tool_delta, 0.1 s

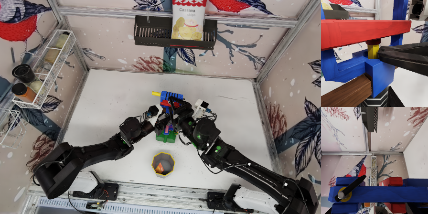R 50 590 375, -54 2 84, 2 100 -1, 68. L 42 688 391, 81 1 58, 58 0 -81, 32. Camera 935, 1 85 53, 100 -1 0

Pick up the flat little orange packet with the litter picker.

R499503500503499502501 L491497494502502500468
